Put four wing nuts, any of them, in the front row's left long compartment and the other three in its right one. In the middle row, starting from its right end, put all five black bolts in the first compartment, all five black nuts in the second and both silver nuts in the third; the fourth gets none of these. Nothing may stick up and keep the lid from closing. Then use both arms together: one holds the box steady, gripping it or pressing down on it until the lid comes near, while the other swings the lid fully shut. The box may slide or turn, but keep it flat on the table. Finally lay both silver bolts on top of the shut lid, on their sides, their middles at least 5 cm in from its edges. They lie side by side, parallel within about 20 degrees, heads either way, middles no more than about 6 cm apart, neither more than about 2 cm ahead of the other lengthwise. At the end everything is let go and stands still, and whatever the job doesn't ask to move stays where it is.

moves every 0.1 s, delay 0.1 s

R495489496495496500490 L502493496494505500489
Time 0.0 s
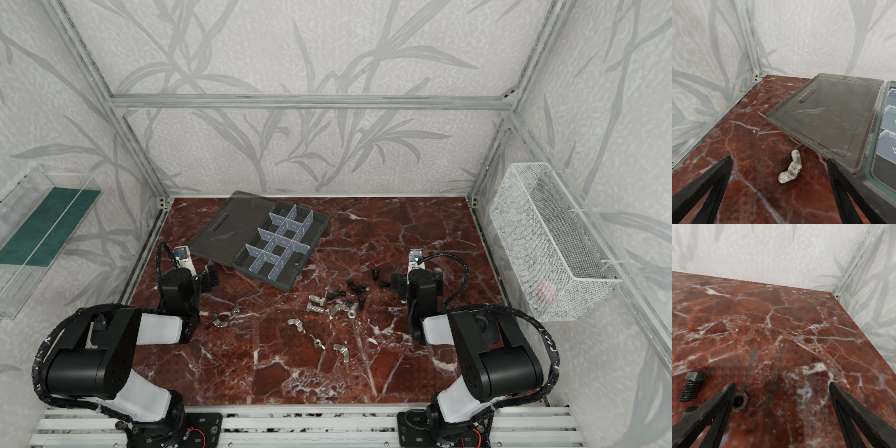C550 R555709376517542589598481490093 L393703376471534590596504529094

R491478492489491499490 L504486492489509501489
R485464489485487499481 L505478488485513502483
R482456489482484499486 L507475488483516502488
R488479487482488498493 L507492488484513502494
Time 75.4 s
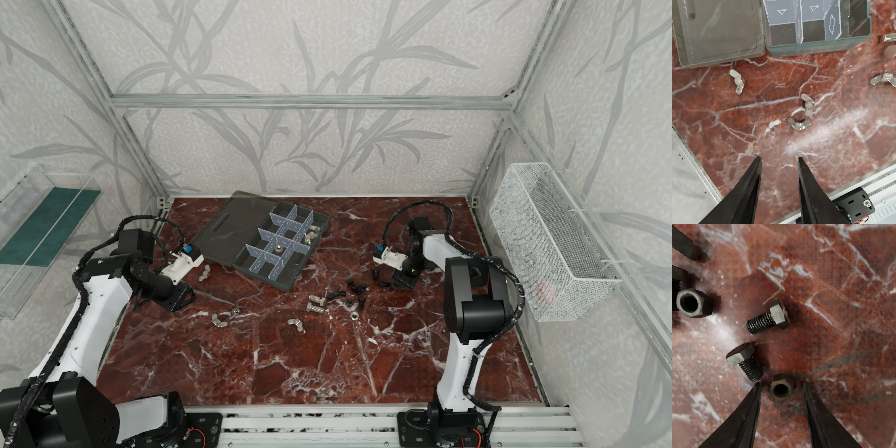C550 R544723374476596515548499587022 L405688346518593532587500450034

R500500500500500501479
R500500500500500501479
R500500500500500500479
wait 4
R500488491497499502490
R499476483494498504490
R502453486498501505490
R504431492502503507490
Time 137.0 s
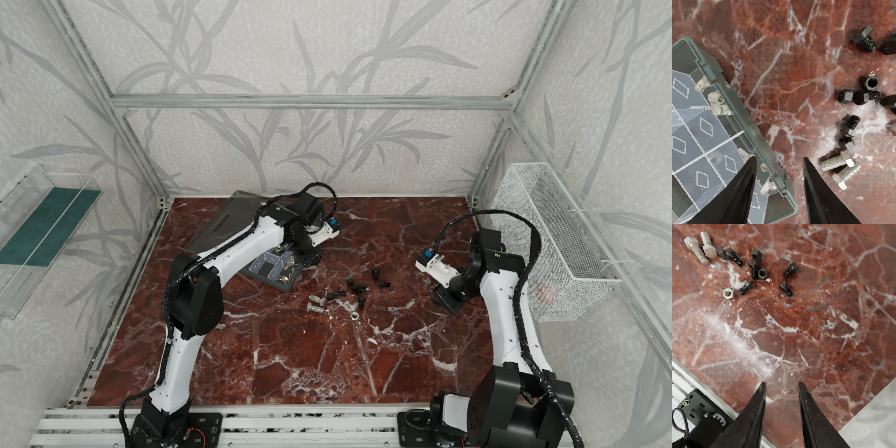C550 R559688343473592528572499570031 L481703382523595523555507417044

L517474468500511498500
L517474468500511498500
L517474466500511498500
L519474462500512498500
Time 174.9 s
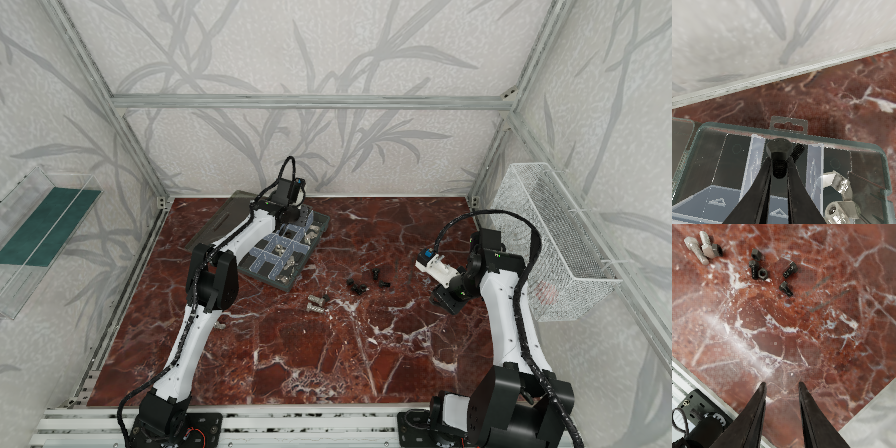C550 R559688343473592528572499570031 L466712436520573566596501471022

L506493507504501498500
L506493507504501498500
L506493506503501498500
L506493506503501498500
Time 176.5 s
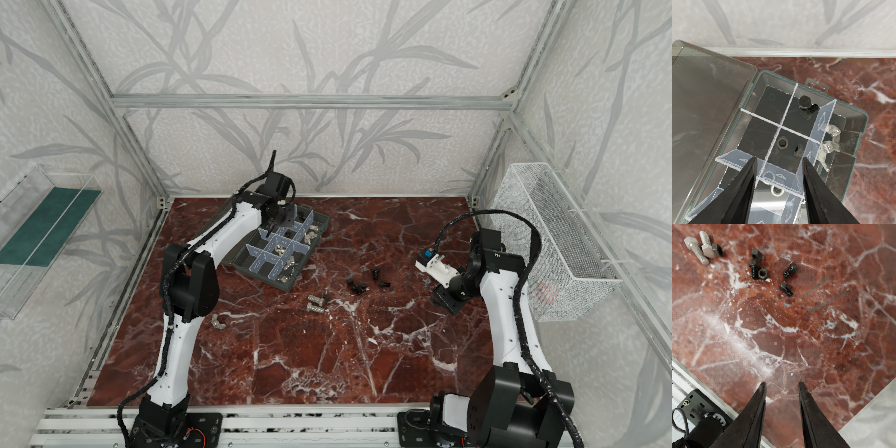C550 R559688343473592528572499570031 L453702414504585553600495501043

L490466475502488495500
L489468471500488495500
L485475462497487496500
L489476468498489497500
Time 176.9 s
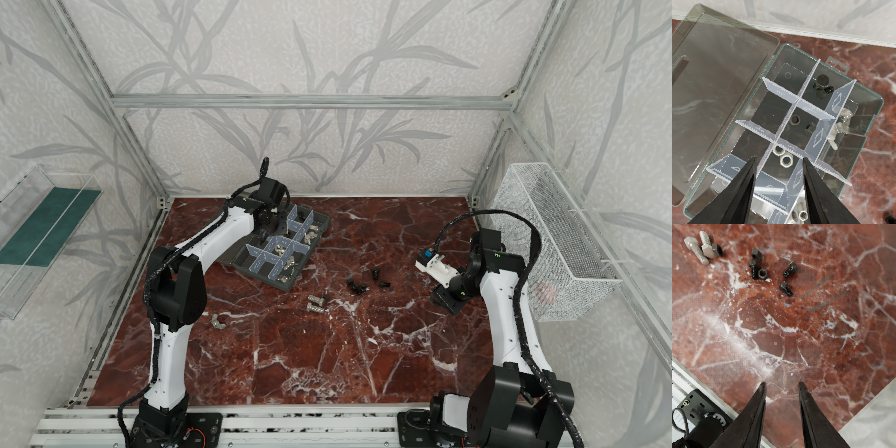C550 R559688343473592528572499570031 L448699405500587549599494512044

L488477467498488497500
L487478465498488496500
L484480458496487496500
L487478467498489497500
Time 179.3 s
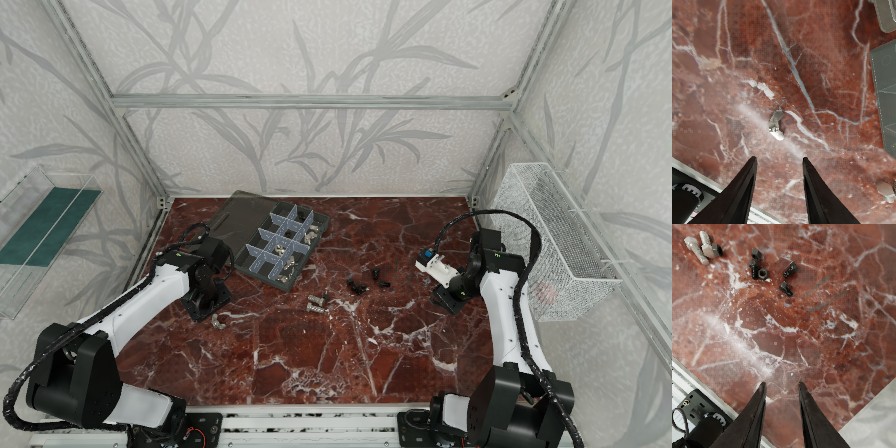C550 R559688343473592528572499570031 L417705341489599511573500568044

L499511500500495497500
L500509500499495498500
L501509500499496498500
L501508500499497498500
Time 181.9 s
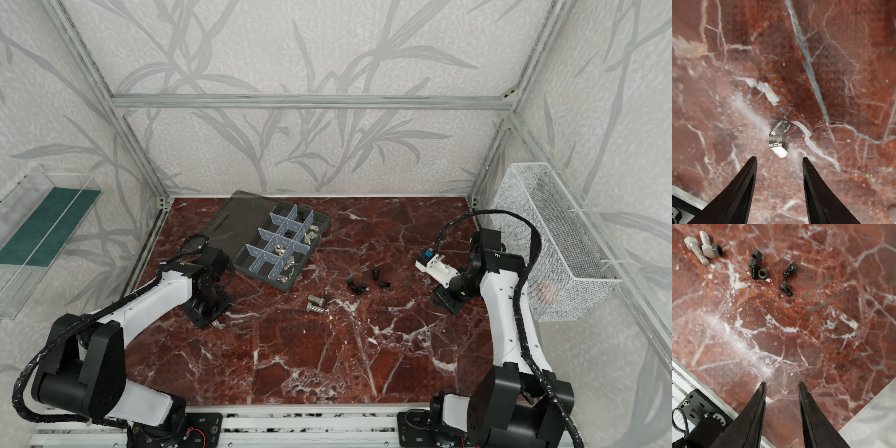C550 R559688343473592528572499570031 L416714341490599510568500573044

L501498501
L501498501
L501498501
L501498501
L501498502
L501498502
L501498502
L501499502
L501499502
L499503501500502500500
L498508500
L497513499500503500500
L496518497499504500500
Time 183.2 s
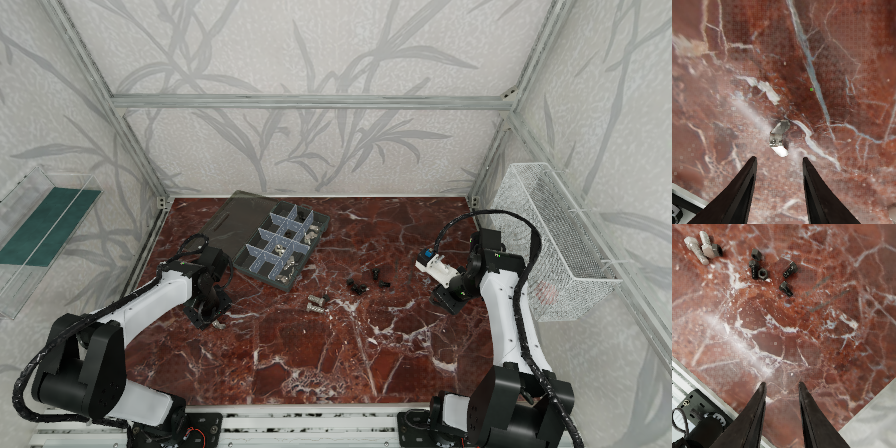C550 R559688343473592528572499570031 L415714340490599509568500573044

L497515498499504500500
L498514501500503500500
L498512502501503500500
L497514501
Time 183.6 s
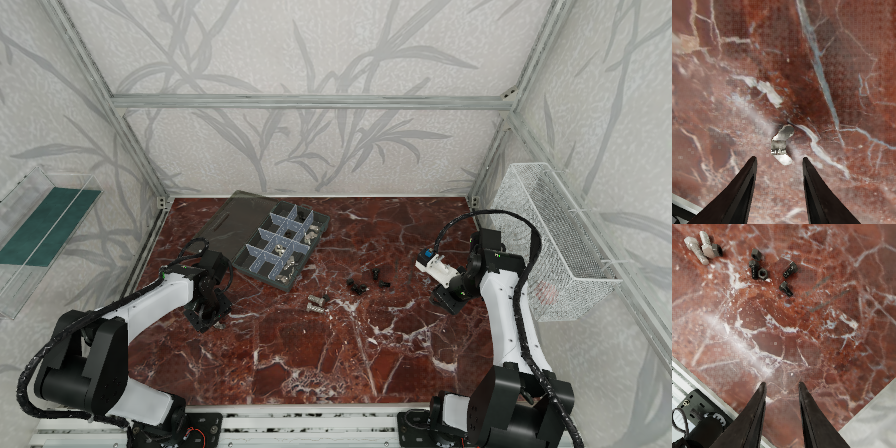C550 R559688343473592528572499570031 L415718340491599509569500572044

L497511500
L498511501
L499511501
L498513500
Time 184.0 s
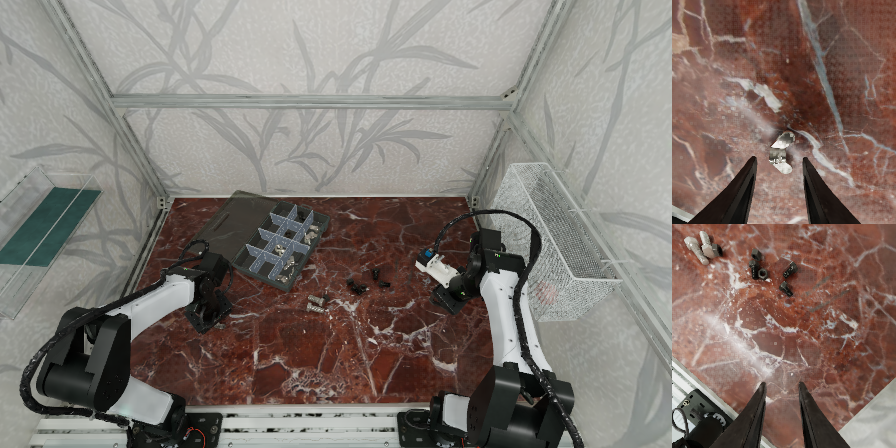C550 R559688343473592528572499570031 L415720340491599509570500572044

L498512499
L498508500
L498506500
L498505499
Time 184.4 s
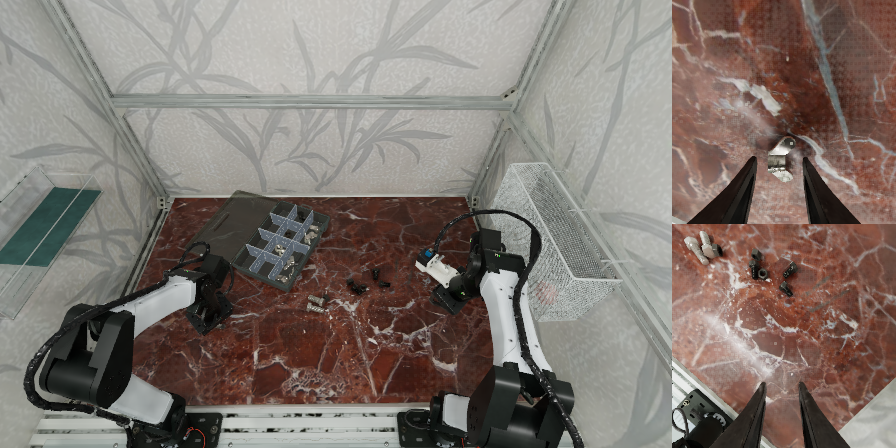C550 R559688343473592528572499570031 L415722341491599509570500572044

L498505498
L498505498
L498505498
L498505498
L498505498
L498505498
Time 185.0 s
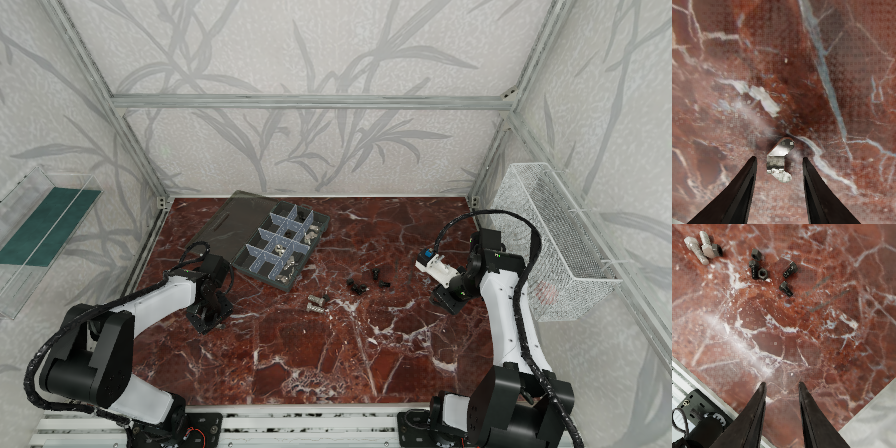C550 R559688343473592528572499570031 L414722341491599509570500571044

L499504498
L499502499
hold
hold
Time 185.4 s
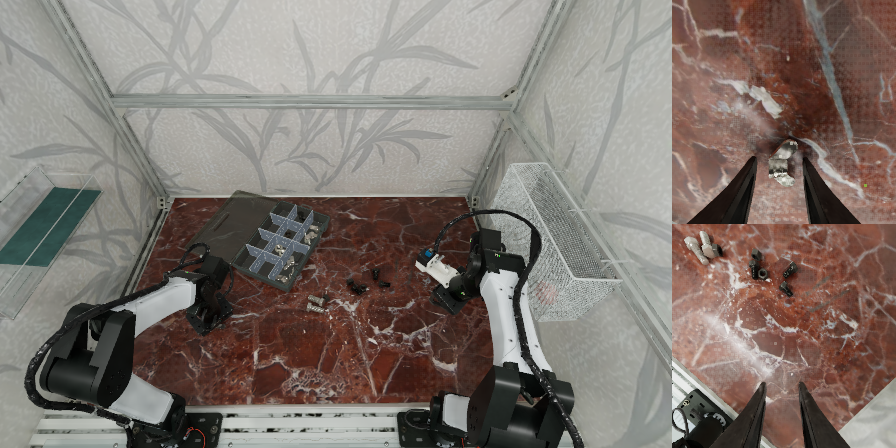C550 R559688343473592528572499570031 L414723340491599509571500571044

L500501500500500500460
L500501500500500500460
L500500500500500500477
L500500499500500500482
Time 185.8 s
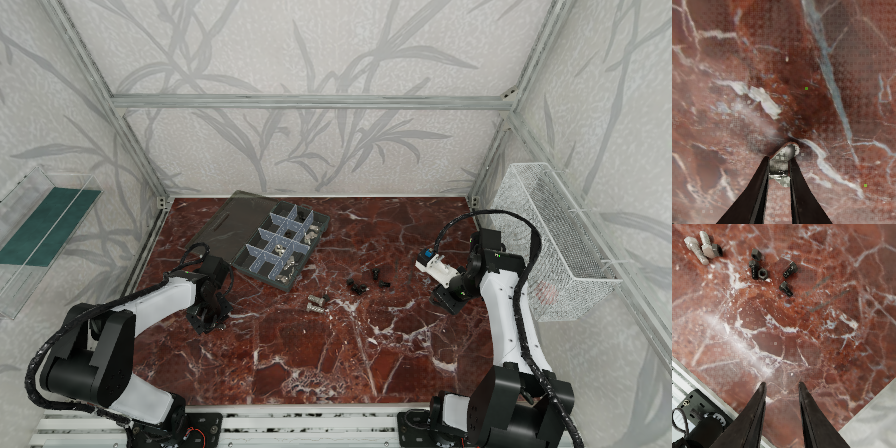C550 R559688343473592528572499570031 L414723340491599509571500570019

L500500499500500500482
L500500499500500500482
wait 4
L499489487495499500490
L499478476490498500490
L502456480493495497490
L505437493500492495490
L516431515507490493490
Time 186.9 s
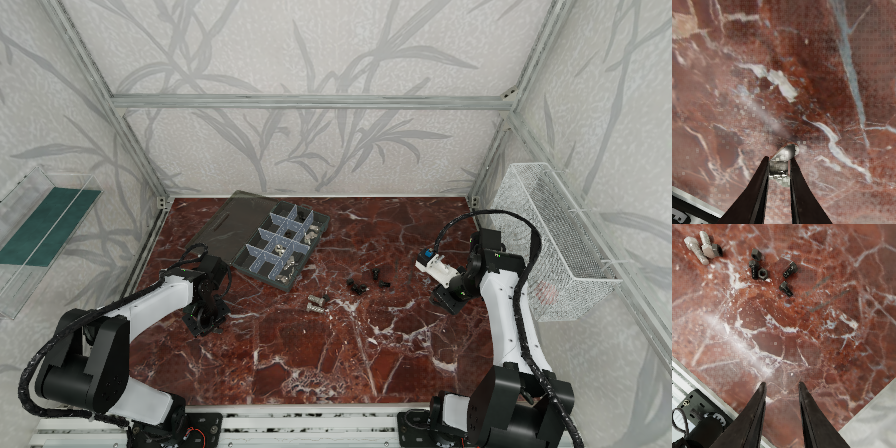C550 R559688343473592528572499570031 L415714337493600504570502571019

L523435525509489492490
L530458528506491492490
L533478526503493493490
L535493526500494494490
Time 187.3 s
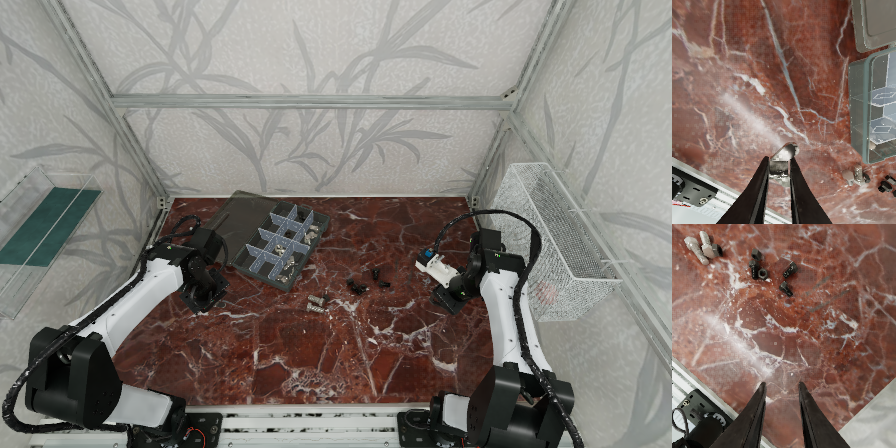C550 R559688343473592528572499570031 L422698346499599514564489576019

L527496521500495495490
L529492525502494495490
L532490528504494495490
L537490533504494494490
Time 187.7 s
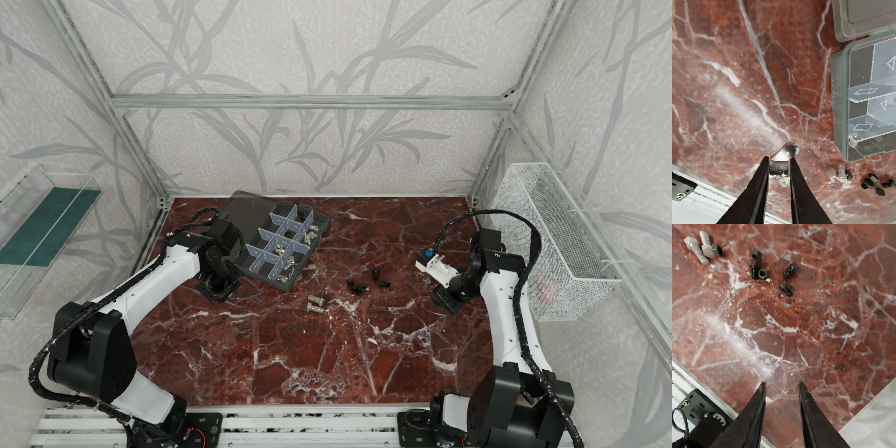C550 R559688343473592528572499570031 L430699353502599513561489578019

L539492534504494494490
L539493535504494494490
L538492534504494494490
L539492534504494494490
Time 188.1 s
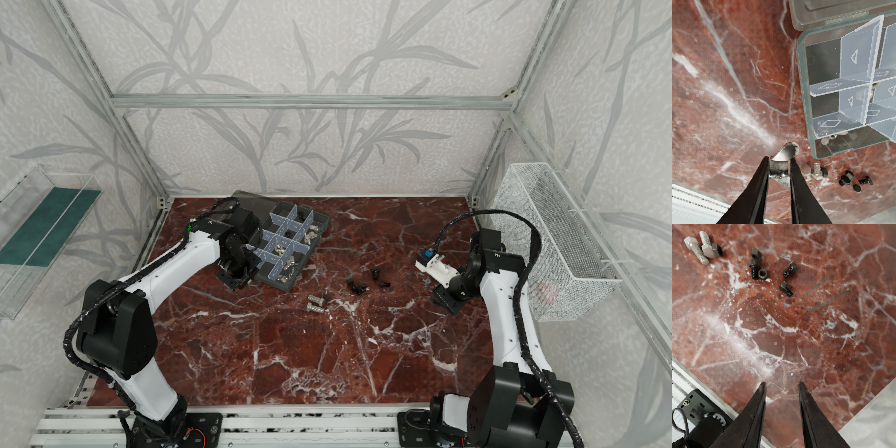C550 R559688343473592528572499570031 L441699362505599514558485580019

L539492533503494494490
L538492531503495494490
L536494531503496494490
L535495530504496494490
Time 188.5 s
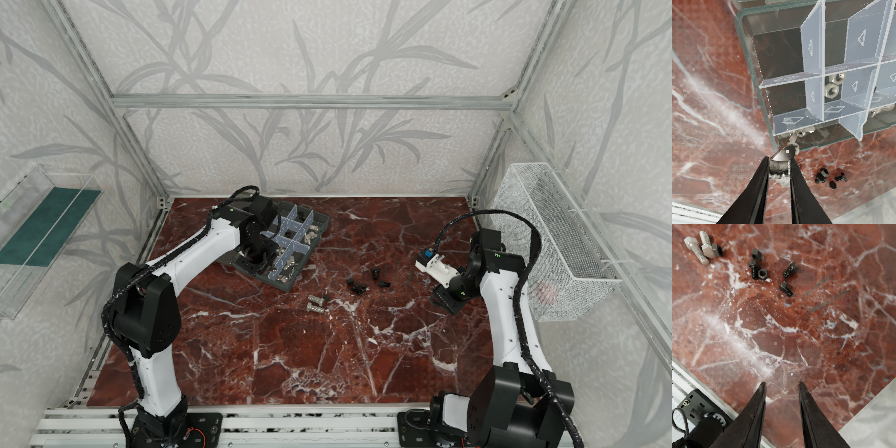C550 R559688343473592528572499570031 L451699373510598518555480581019

L536495532505496493490
L530495525505497494490
L527505523505497494490
L525516523506497494490
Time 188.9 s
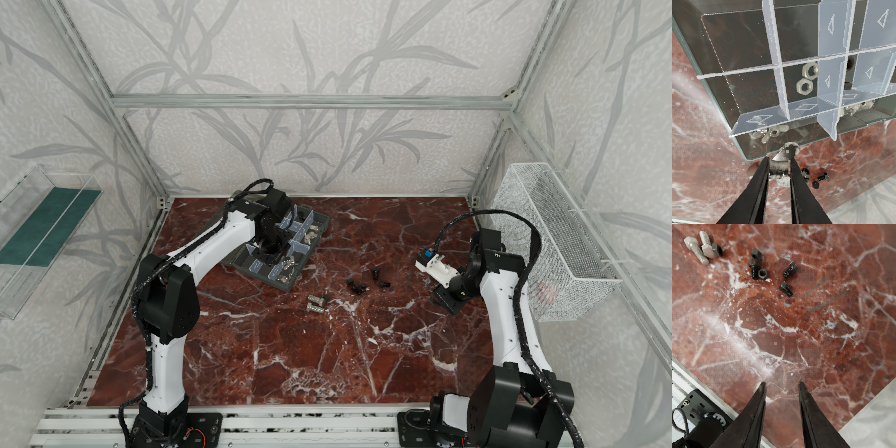C550 R559688343473592528572499570031 L459701381513597520552476582019

L521514520505498494490
L517520515504499495490
L512525508502499497490
L509527504
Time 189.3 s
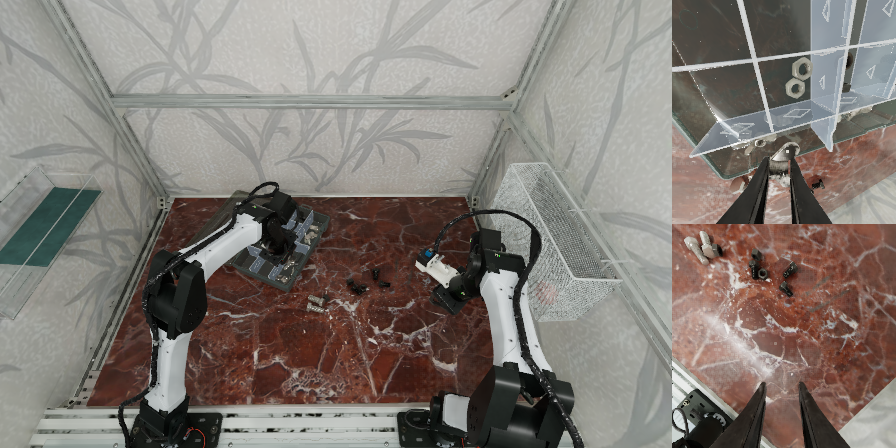C550 R559688343473592528572499570031 L461708384515596522551473582019

L508527502500499499490
L508517503500499499514
L508510503500499499506
L508501505
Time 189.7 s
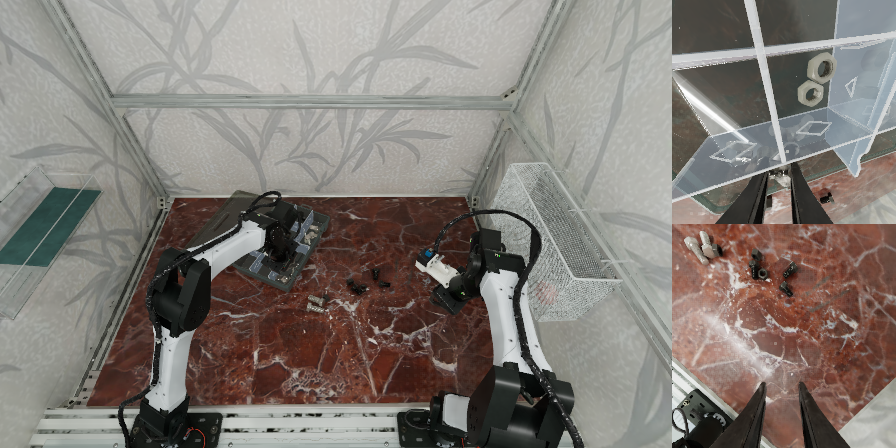C550 R559688343473592528572499570031 L461715383514597520551475582028

L508498504502499498500
L508498504
L508498503
L507498503
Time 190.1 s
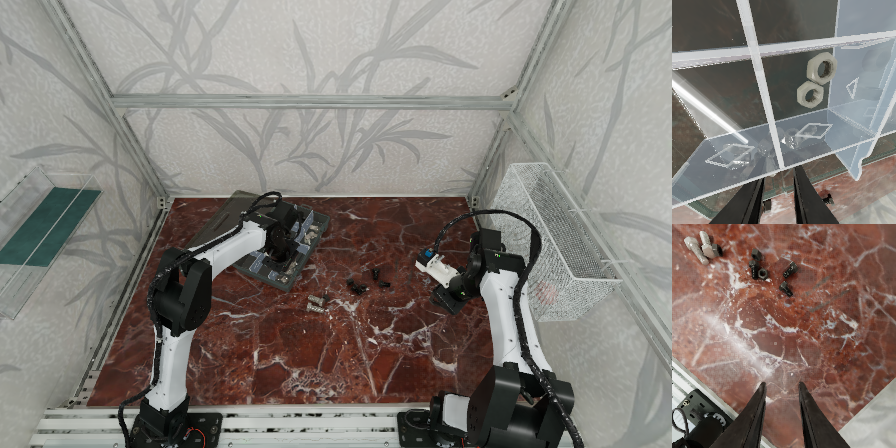C550 R559688343473592528572499570031 L461715384514597521551475582025

L507487500502505500500
L506476497502512501500
L509468497505519502500
L512461499508524501500
L517458499511526500500
L521455499514528499500
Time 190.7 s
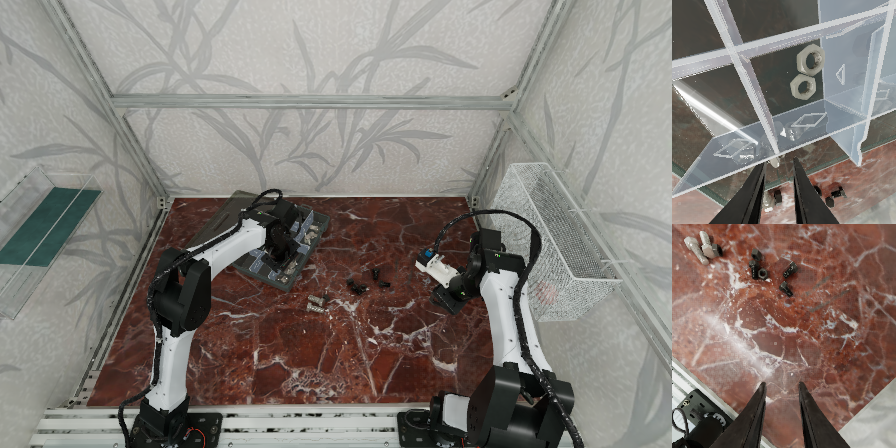C550 R559688343473592528572499570031 L462712382514597519566476571025

L525454501516529497500
L528456501517529497500
L529463500517529497500
L529469498516529498500
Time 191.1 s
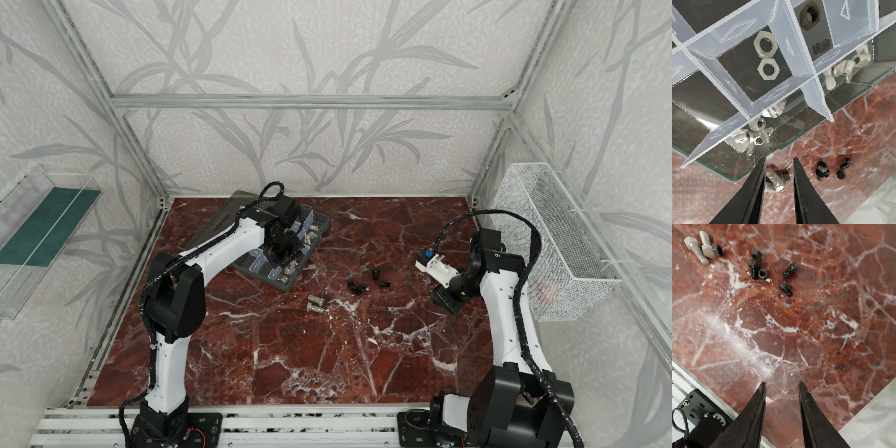C550 R559688343473592528572499570031 L467704382521595525582469549025

L529473496515529498500
L529475496515529498500
L529476496516530498504
L529476496516530498500
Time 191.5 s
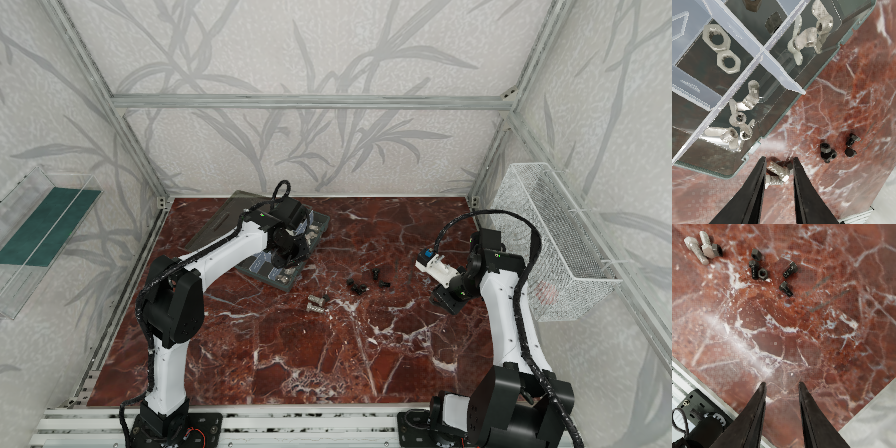C550 R559688343473592528572499570031 L473703379526593525592468522026

L530476496517530497500
L530476497517529497500
L530477497517529497500
L531477498517529496500
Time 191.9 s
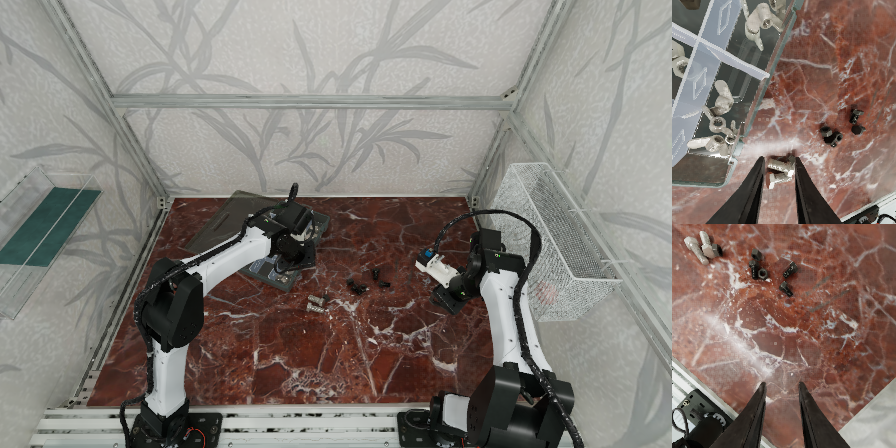C550 R559688343473592528572499570031 L479703377532592525595469494028

L531478498517530496500
L531479497517530496500
L531481498517530496500
L531484498516530496500
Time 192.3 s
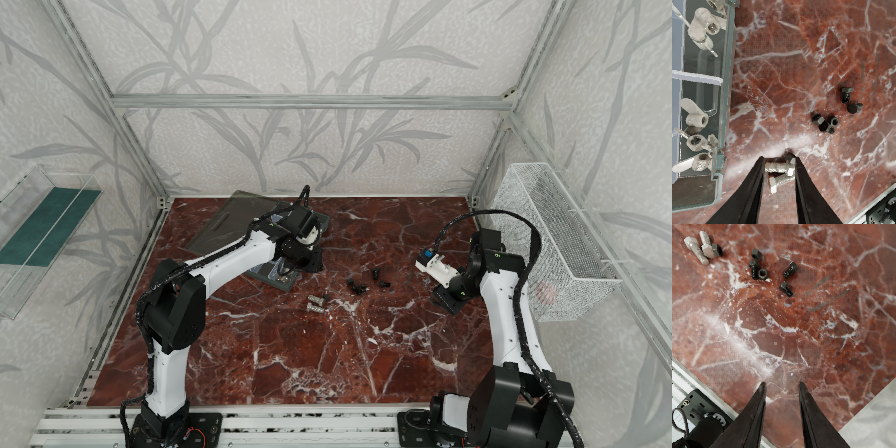C550 R559688343473592528572499570031 L484703375538589523589471466028

L532487498516530496500
L532491499516530497500
L531498500515529497500
L531504501513528498500
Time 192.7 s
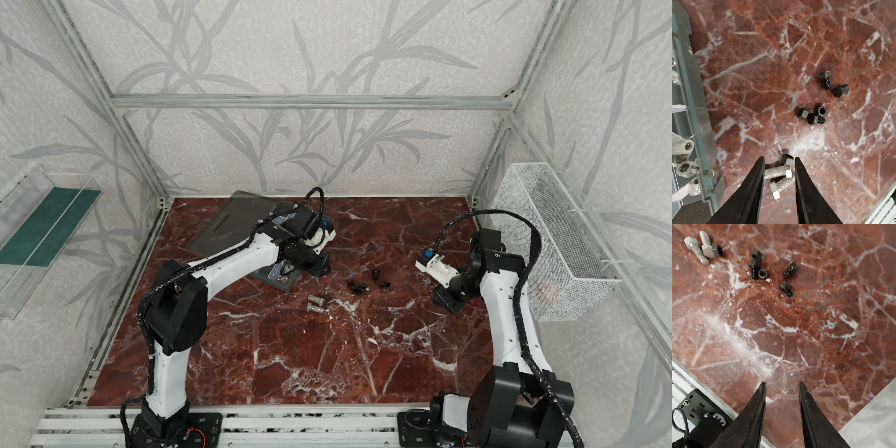C550 R559688343473592528572499570031 L490703374544587521576476440028

L530509502512528498500
L530509504512527498500
L530504507513525496500
L530498509513522495500
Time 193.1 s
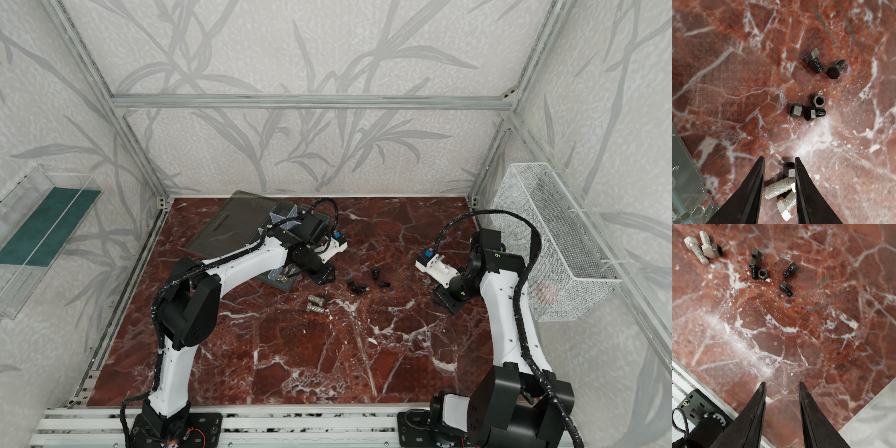C550 R559688343473592528572499570031 L494711373545588514561481423028

L528496510512519494500
L525492509510514494500
L523492508508510494500
L523492507506508494500
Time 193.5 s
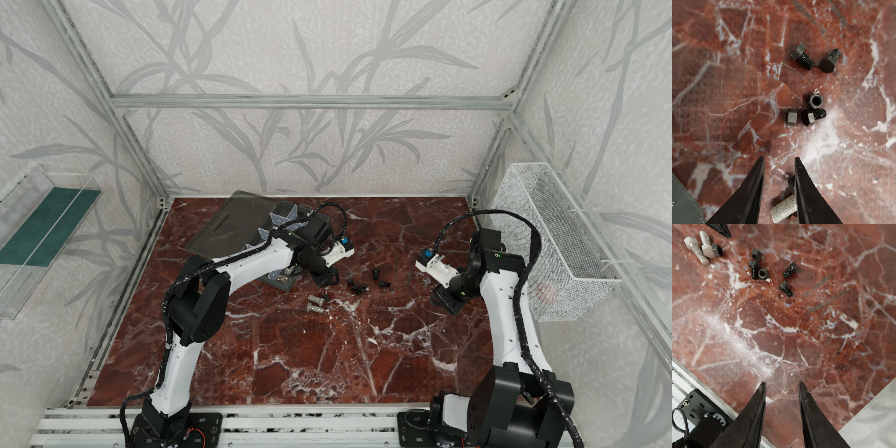C550 R559688343473592528572499570031 L496714373547588513550486415028

L523493508506506494500
L523495507505506494500
L522496507505505495500
L522494507505505495500
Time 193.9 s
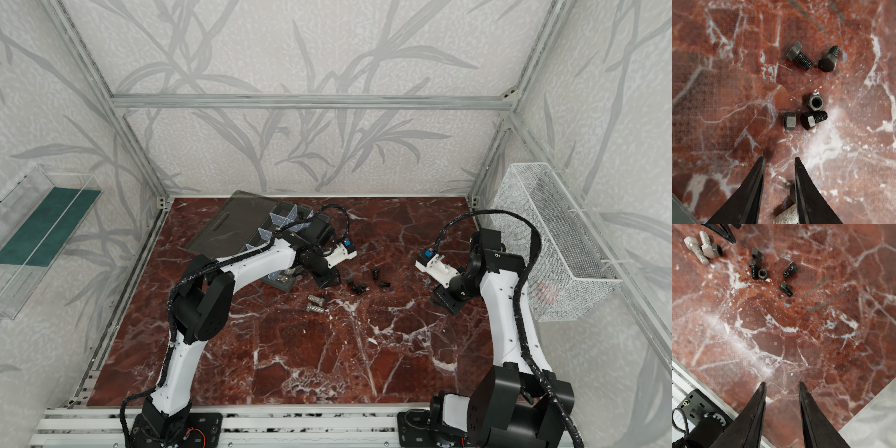C550 R559688343473592528572499570031 L498716374547588511547486413028

L520490507505504494500
L519488507505503494500
L518487507505503494500
L517487507505503494500
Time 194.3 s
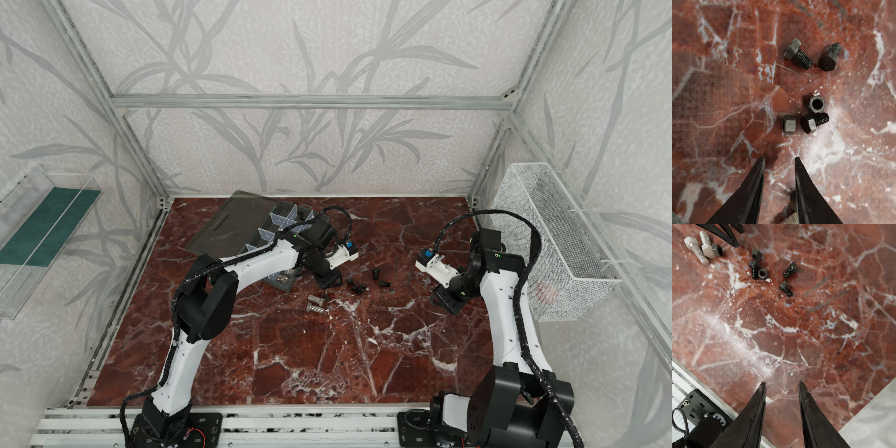C550 R559688343473592528572499570031 L499717374547588511546487412028

L517487507505503494500
L517487506505502494500
L517487506505502494500
L517487506504502494500
L516488505504502494500
